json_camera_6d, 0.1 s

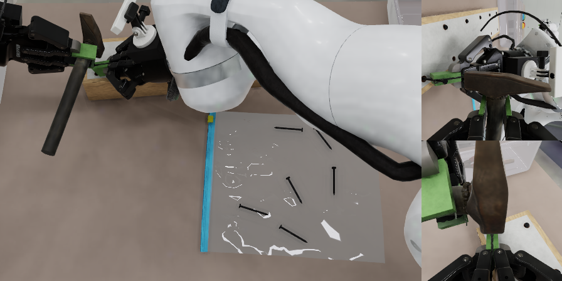R -186 -122 931, -84 5 54, 23 -87 44, 2. L -191 -130 845, 95 14 27, 30 -34 -89, 23. Camera 854, 0 -45 -89
{"right": {"position": [-0.186, -0.122, 0.931], "rotation": [-0.490, -0.493, -0.719, 0.232, -0.869, 0.437], "gripper": 0.002}, "left": {"position": [-0.191, -0.130, 0.845], "rotation": [0.029, -0.932, 0.361, 0.304, -0.336, -0.891], "gripper": 0.023}}

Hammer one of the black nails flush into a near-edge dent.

{"right": {"position": [-0.186, -0.123, 0.931], "rotation": [-0.491, -0.493, -0.718, 0.233, -0.869, 0.437], "gripper": 0.002}, "left": {"position": [-0.190, -0.130, 0.845], "rotation": [0.028, -0.932, 0.362, 0.303, -0.338, -0.891], "gripper": 0.000}}
